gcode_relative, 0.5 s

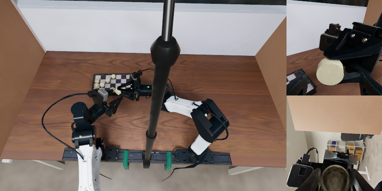R 229 136 324, -9 99 11, -2 10 -99, 30. L 203 155 323, 77 -64 -5, -64 -77 10, 58. Camera -196 21 996, 51 1 -86, 3 -100 1

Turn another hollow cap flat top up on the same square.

T1 G91 G1 X-3.5 Y2.9 Z0.8 A0.5 B0.8 C-0.3 S25.1
T2 G91 G1 X0.0 Y0.0 Z0.0 A0.0 B0.2 C0.0 S57.6
